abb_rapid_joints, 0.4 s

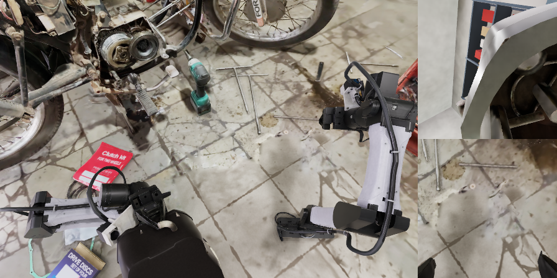R joints -13 76 99 -84 -6 -10, 274 -353 318, 49 0 -87, -1 -100 -1, 92. L joints -79 36 21 76 42 27, -80 140 453, -58 -48 66, -64 -24 -73, 5. Camera -160 38 960, 49 2 -87, 3 -100 0
T_ROB_R: MoveAbsJ [-12.9,76.5,99.0,-84.3,-5.8,-10.4], vmax, fine, tool0;
T_ROB_R: g_MoveTo 91.8;
T_ROB_L: MoveAbsJ [-78.7,35.9,20.9,76.3,41.9,26.5], vmax, fine, tool0;
T_ROB_L: g_MoveTo 4.7;

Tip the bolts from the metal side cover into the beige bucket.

T_ROB_L: MoveAbsJ [-75.0,36.8,26.6,65.1,46.7,30.8], vmax, fine, tool0;
T_ROB_L: g_MoveTo 0.0;
